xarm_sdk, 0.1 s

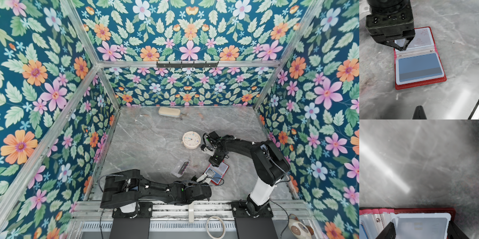R 257 -165 16, -1 -1 -100, 78 -63 0, 57. L 116 -75 90, 52 -57 -63, -74 -67 -1, 0. Camera -110 62 911, 62 0 -78, 0 -100 0
right.set_servo_cartesian([257.2, -165.2, 16.0, -180.0, 0.9, 51.1])
right.set_gripper_position(507)
left.set_servo_cartesian([116.4, -74.9, 90.1, -178.8, -50.8, -49.0])
left.set_gripper_position(0)

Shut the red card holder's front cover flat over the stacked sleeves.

right.set_servo_cartesian([257.2, -165.6, 16.0, -180.1, 1.0, 51.1])
right.set_gripper_position(472)
left.set_servo_cartesian([116.5, -75.1, 90.3, -178.8, -50.8, -49.0])
